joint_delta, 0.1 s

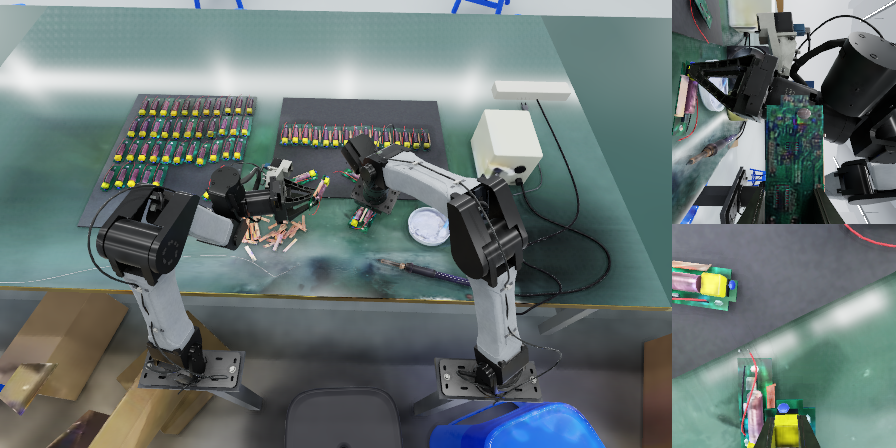R joints 35 123 96 -50 12 58, 401 -76 56, 30 -5 -95, -40 -91 -8, 14. L joints -13 109 40 70 67 -90, 342 69 164, 16 -99 0, 1 0 100, 27. Camera -131 3 836, 52 2 -86, 3 -100 0

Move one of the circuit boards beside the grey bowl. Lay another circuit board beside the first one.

R500500500500500500493 L500500500501500500489
